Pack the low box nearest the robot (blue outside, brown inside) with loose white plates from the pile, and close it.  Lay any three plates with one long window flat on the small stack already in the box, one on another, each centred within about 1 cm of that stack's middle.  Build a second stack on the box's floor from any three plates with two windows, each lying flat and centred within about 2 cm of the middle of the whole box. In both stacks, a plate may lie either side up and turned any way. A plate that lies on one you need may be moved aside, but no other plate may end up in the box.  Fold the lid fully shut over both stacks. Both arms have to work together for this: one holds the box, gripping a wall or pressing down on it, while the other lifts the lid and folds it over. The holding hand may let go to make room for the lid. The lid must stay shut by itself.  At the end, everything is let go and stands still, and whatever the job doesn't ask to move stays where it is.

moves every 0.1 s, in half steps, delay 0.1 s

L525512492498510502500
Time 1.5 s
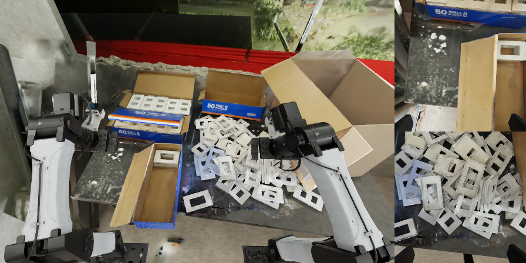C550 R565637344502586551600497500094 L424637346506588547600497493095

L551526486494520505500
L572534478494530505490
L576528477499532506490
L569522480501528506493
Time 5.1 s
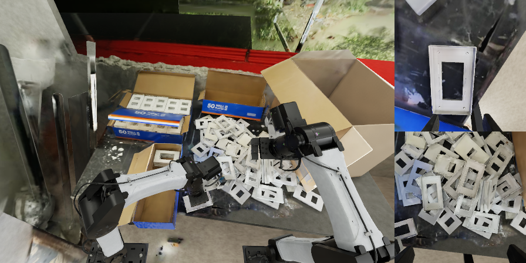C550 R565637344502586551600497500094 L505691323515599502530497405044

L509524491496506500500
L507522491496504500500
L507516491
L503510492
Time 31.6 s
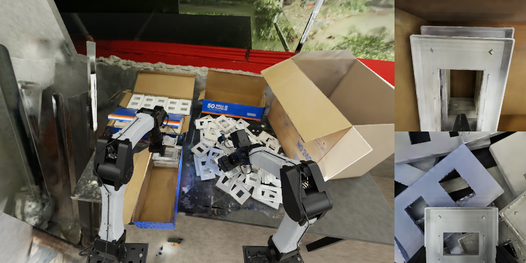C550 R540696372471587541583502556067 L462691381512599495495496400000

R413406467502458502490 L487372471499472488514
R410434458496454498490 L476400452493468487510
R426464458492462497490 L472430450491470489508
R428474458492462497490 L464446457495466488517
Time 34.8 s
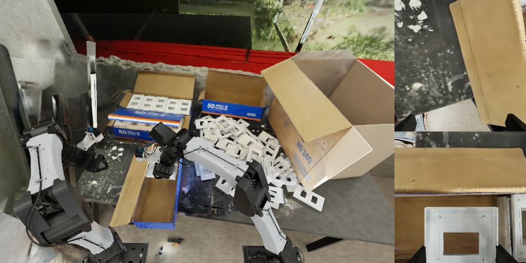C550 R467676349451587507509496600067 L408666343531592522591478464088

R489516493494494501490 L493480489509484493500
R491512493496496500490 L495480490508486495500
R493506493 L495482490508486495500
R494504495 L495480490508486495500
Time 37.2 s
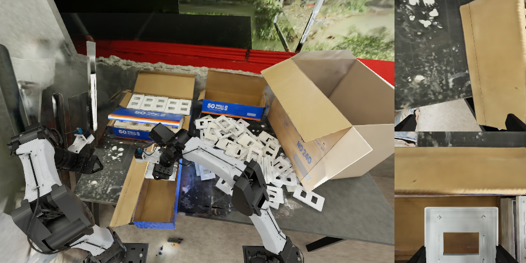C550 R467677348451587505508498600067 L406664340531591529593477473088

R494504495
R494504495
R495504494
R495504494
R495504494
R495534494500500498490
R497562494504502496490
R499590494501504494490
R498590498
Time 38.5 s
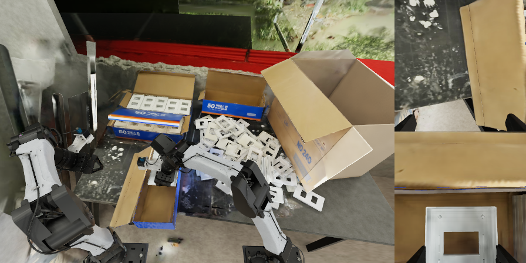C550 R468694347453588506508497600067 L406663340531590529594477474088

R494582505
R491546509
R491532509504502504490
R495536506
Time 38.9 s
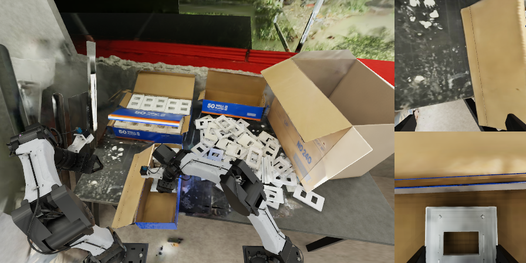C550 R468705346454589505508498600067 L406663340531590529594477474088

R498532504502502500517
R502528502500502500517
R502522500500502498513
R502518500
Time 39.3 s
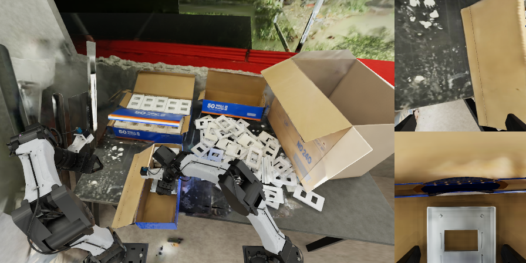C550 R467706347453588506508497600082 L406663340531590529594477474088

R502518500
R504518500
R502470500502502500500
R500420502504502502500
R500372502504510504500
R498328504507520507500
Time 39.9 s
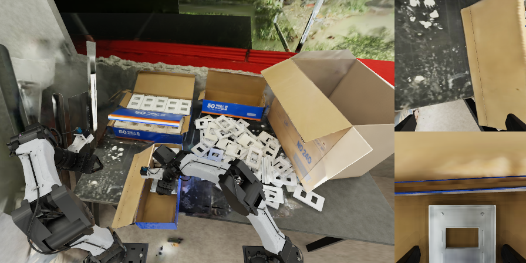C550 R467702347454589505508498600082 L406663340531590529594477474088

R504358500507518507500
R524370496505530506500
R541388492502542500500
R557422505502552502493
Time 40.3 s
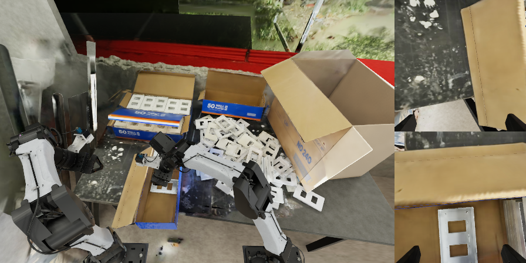C550 R467682347451586513520496598082 L406663340531590529594477474088

R562442517507558507493
R574468522509562509490
R575484528509564509494
R569488530509564509491
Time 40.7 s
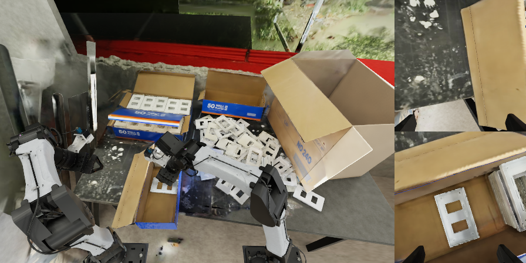C550 R478678345456586525543496590071 L406663340531590529594477474088

R567484534511564511493
R567480534513564513490
R569480530515562513493
R569480530515562513491
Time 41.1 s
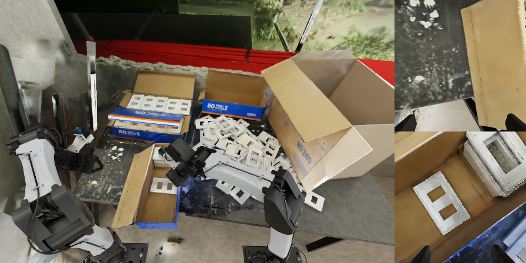C550 R488680346464586537566495575059 L406663340531590529594477474088

R571480530515562511494
R573480532515564511491
R577482533515566511493
R579486533517566511490
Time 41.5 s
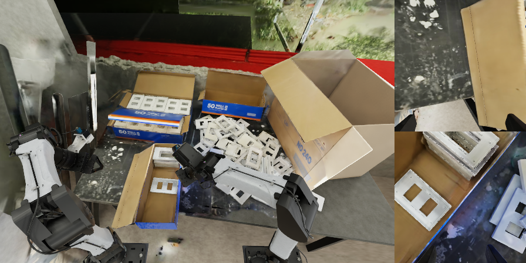C550 R498680347474584548583495555048 L406663340531590529594477474088

R581488533517568511493
R581490531517568511500
R579490529519568510500
R581494529519568510500
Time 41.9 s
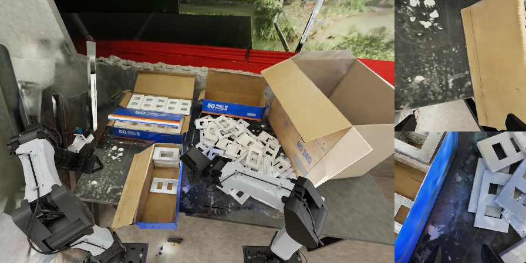C550 R509682348488582556596495529042 L406663340531590529594477474088

R581496527519566510500
R581500527519566508500
R581502527519566508500
R580502525519568508500
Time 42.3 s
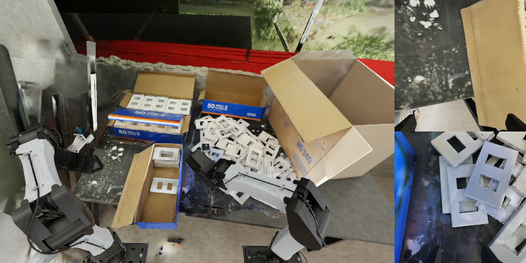C550 R518685349502580560600497500042 L406663340531590529594477474088

R582506523519566506500
R564500517516550505500
R561504513514546501500
R559506511514542499500
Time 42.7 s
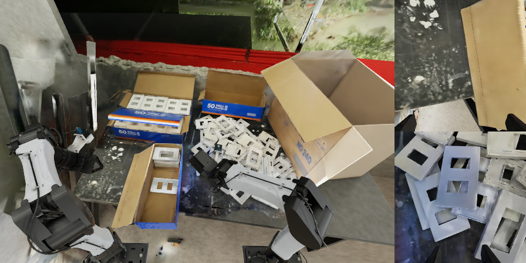C550 R525687351514578562597502476042 L406663340531590529594477474088

R563510511512542497500
R557510507510534495500
R551510506507530493500
R547512504507526493500
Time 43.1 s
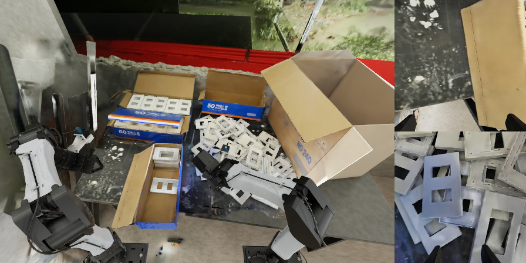C550 R530687352520576561592506462042 L406663340531590529594477474088

R547514504507526491500
R547514504505526492500
R547512504505524492500
R547512504505524492500
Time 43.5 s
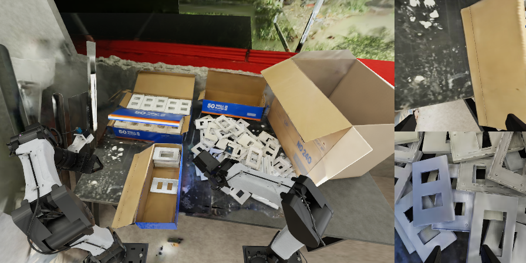C550 R532689352525576560588507454042 L406663340531590529594477474088

R540508503505520490500
R536508501505514490500
R530506499505510488500
R528502500505508488500
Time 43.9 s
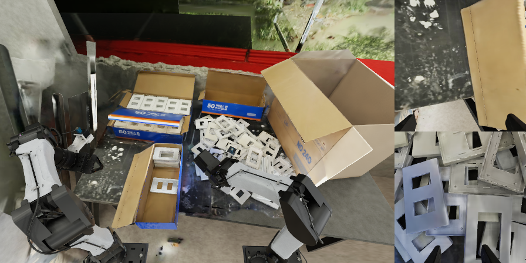C550 R534690353528576559586508450042 L406663340531590529594477474088

R528500502505508490500
R526502502505508490500
R526502502505508490500
R526502502505508488500
R526502502505506488500
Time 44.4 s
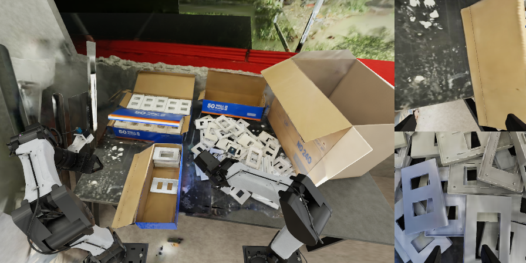C550 R534690353528576559586508449042 L406663340531590529594477474088

R526502502505506488500
R526502502505506488500
R526500502505506490500
R526502500503506488500
R526502500503506488500
R526502500503506490500
R526500502505506490500
R524502502505506490500
R524502502505506490500
R524500502505506490500
R524500502505506490500
R524502502505506490500
R524500502505506490500
R524502502505506490500
R524500502505506490500
R524502502505506490500
R526500502505506490500
R533510513520510494500
R542518524536516499500
R543542528536514495500
R529544536532510495500
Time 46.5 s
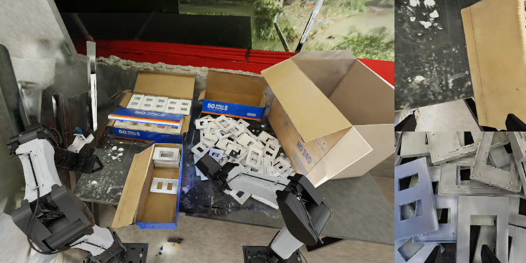C550 R539697352531573561584508447042 L406663340531590529594477474088

R513526539526508498500
R509522531520506496500
R512512523516504495500
R514510517511504493500
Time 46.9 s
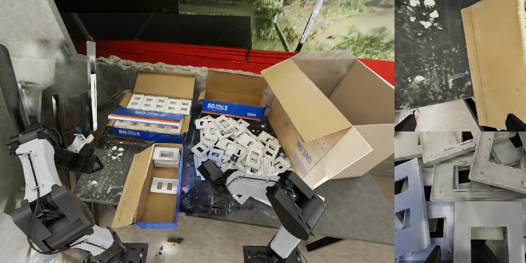C550 R538702356530569566584515447042 L406663340531590529594477474088

R517506513509506491460
R521504508507506491460
R523500506507506491481
R522500504507506489486
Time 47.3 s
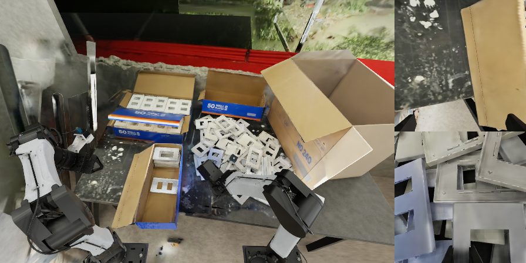C550 R537703357529568567584516448016 L406663340531590529594477474088

R524502504505506490486
R524502502505506490486
R516458505507506491490
R511416507509506493490
R491400511512490495490
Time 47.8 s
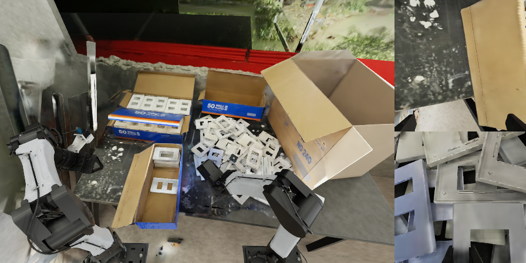C550 R537701357530568566584514447016 L406663340531590529594477474088

R471394515514474499490
R467418509509462493490
R462442505505452488490
R459452508503448486490
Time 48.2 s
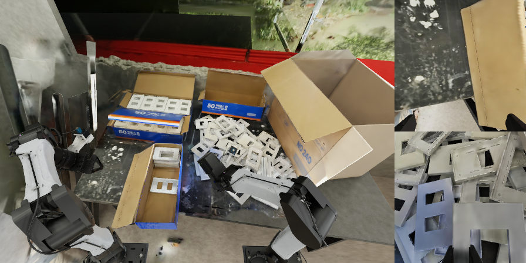C550 R534690359521566572589517458016 L406663340531590529594477474088

R457448512505446488490
R455446514505446490490
R453444514507446491490
R447446517507444491490
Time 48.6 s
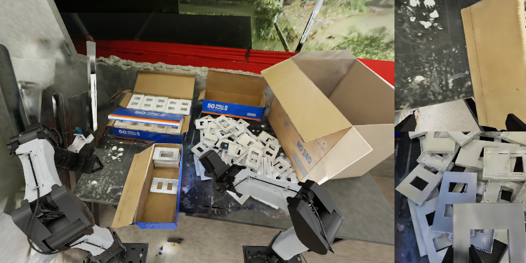C550 R527686359503569573599509487016 L406663340531590529594477474088

R445446519507444493490
R442444521508444495490
R438444521510444497490
R434450522510444497490
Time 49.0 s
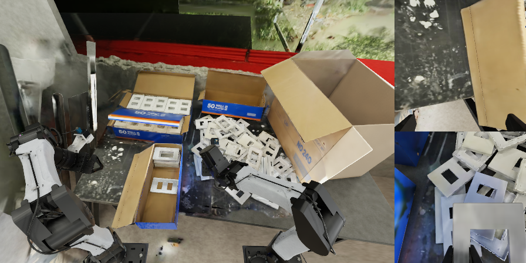C550 R519682361485570570599506514016 L406663340531590529594477474088

R431460520510444495490
R428472522508442495490
R427484520507442493490
R425488521505442494490
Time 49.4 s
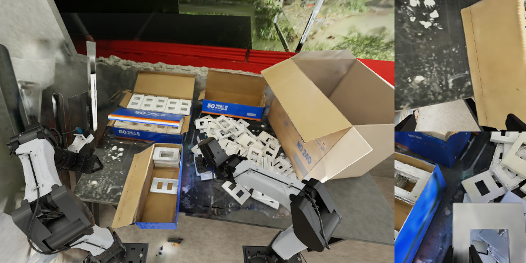C550 R509678363467570564591505542016 L406663340531590529594477474088

R425488519506442495490
R425488519506442495490
R427490516506442495490
R429494514505442494490
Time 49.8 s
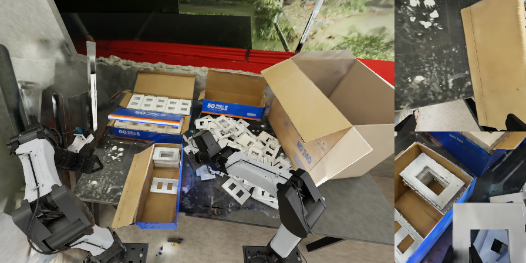C550 R497678367452571552576502565016 L406663340531590529594477474088

R429496512505442494490
R431498510503442494490
R433498510503442494490
R434500508501442494490
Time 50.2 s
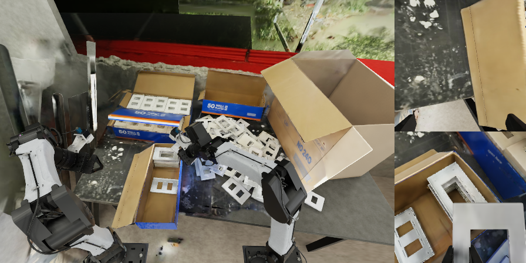C550 R485677370441572538554500584016 L406663340531590529594477474088

R438504505501442492490
R460506499499458494490
R467508495499462494490
R471510490497464494490
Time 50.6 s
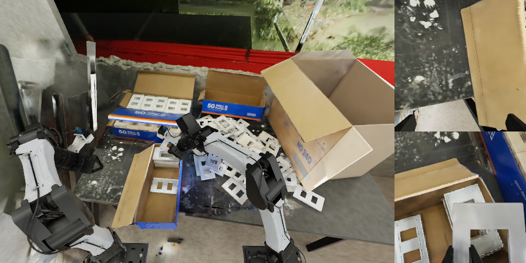C550 R476678372436573524533499594016 L406663340531590529594477474088

R466504499500466496490
R474508496500472496490
R481510492497476494490
R483510491497478494490
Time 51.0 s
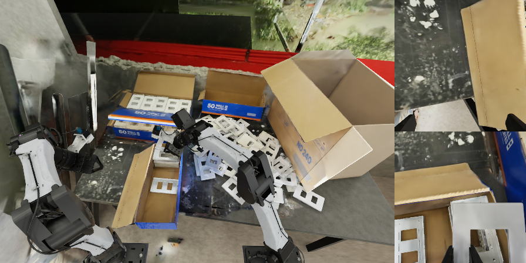C550 R471677374434574515520498598016 L406663340531590529594477474088

R481508494498480496490
R483510493496482496490
R485512491496482496490
R483510493496482496490
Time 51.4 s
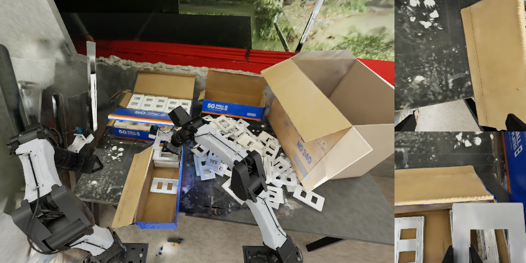C550 R468677375434575510512497599016 L406663340531590529594477474088

R489510491496486496490
R493510489496490498490
R499512486496492498490
R497510488496494498490
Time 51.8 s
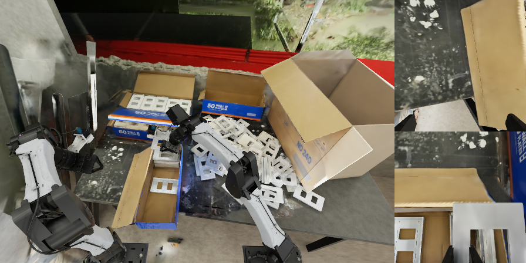C550 R467677375434575507508497600016 L406663340531590529594477474088

R497508492
R495508492
R495508494
R495508494
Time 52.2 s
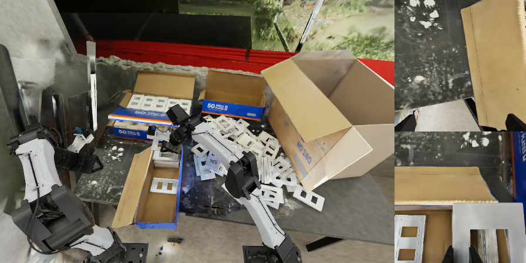C550 R468677375435576506506498600016 L406663340531590529594477474088

R494508495
R494508495
R494508497
R494508497
R494508497
R494508497
R494506497
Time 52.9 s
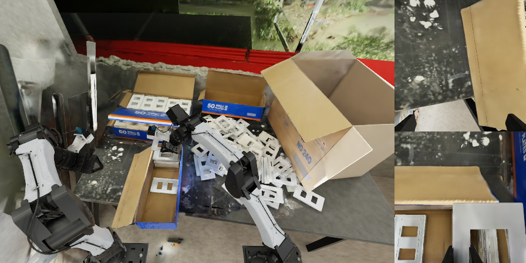C550 R467678375435576505506498600016 L406663340531590529594477474088

R494506497
R494506497
R494506497
R494508497
R494506497
R496504496
R496502496
R496500496
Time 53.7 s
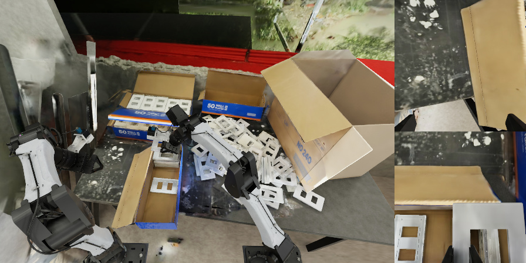C550 R467678375435576505506499600016 L406663340531590529594477474088

R496500498
R496500496
R496500496
R502522498501500494490
R508544499503502486490
R506558503507502483490
R503564510509502485490
R501570512511500487490
R501574512509502489490
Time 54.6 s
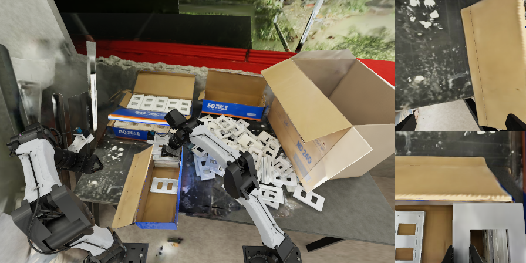C550 R468685374440580505505497600016 L406663340531590529594477474088

R503566512509502489490
R501548510507502493490
R499532512508502495490
R499526510508502497490
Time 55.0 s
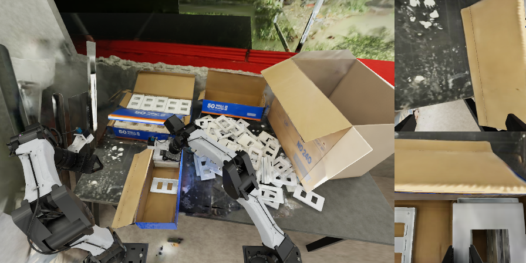C550 R468693374442582506505496600016 L406663340531590529594477474088

R501522508506502497517
R503522506504502496517
R506520501503502494515
R506516501503502494500
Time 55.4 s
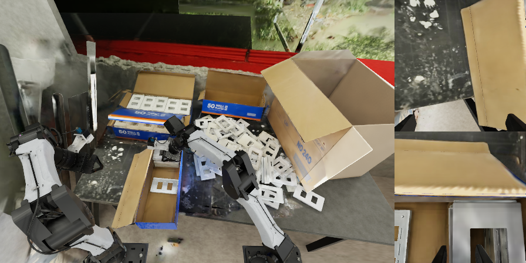C550 R468694375442581507505495600031 L406663340531590529594477474088

R506516501
R504516502
R506468501499504494500
R506422499497506494500
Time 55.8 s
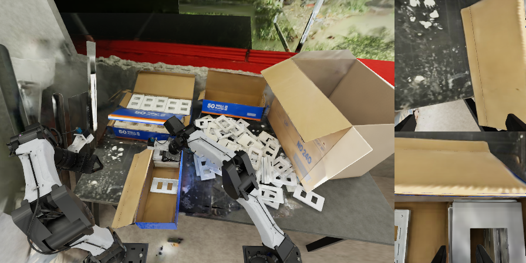C550 R468693375442581507505495600031 L406663340531590529594477474088

R541392506499512494500
R585392505497520492500
R616444498493520485500
R625458509497520488500
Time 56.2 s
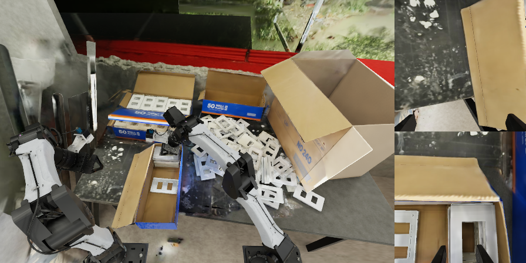C550 R472680375443582508508495600031 L406663340531590529594477474088

R620462522505518492500
R588464520510512495500
R576470519512510497506
R580476515512510497506
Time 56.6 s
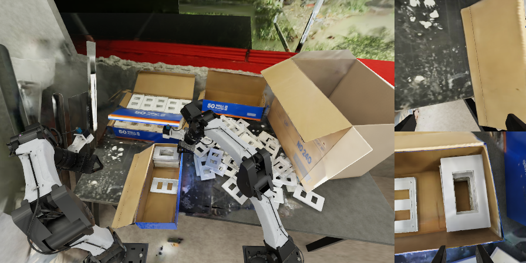C550 R488678377448584511516497599034 L406663340531590529594477474088

R593482512508510495500
R582474517510510497500
R580478519510510497500
R581488511508510495500
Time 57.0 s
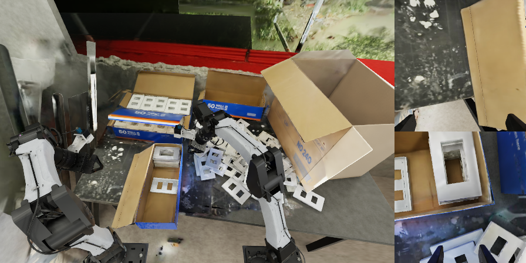C550 R501679378450586513521498598037 L406663340531590529594477474088

R591500506505510494500
R575494508506508495500
R575498510508508495500
R571500508508508495500
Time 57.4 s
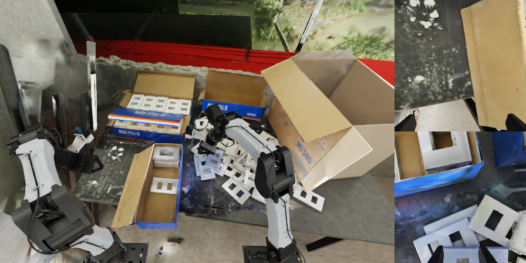C550 R512682379453587513525499597037 L406663340531590529594477474088

R575506504505508494500
R569502508505508494500
R549492508508506495500
R540492503508504495500
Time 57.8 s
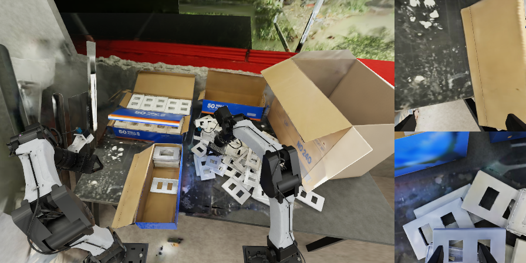C550 R522687380455589513529501596037 L406663340531590529594477474089

R536492501506504495500
R538492501506504495500
R538492503506506495500
R536492499506504495500
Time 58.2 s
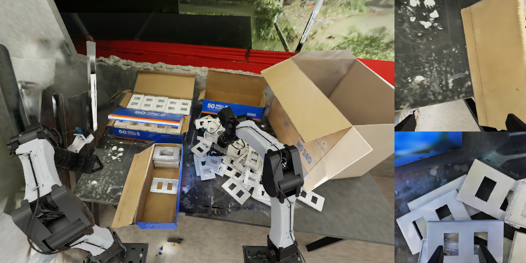C550 R525688380456589513530501596037 L406663340531590529594477474089

R534490497506504495500
R532488499506504497500
R532488501506504497500
R528486500506504497500
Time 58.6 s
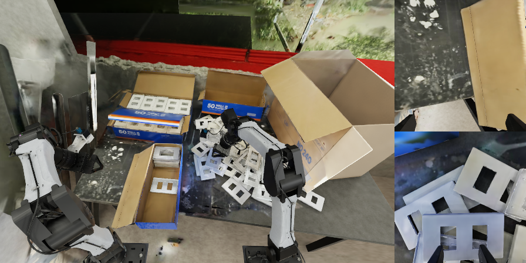C550 R528690380457589513531501595037 L406663340531590529594477474089

R522484498506504497500
R518482496506502497500
R516480497506502497500
R516480497506502497500
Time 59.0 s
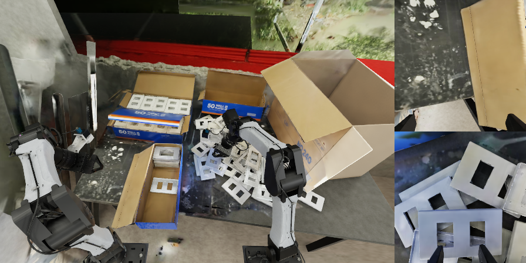C550 R529691380457589513531501595037 L406663340531590529594477474089

R514480497506502497500
R516480497506502497500
R516480497506502497500
R516480497506504497500
R516480497506504497500
R516480497506504497500
R516480497506504497500
R516480495506504497500
R512482499506504497500
R512488499
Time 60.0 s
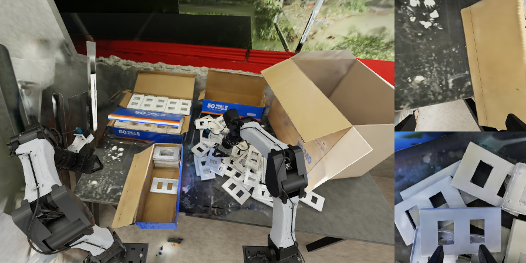C550 R529689380457589514531500595037 L406663340531590529594477474089

R512492499
R512492499
R510490499
R510490499
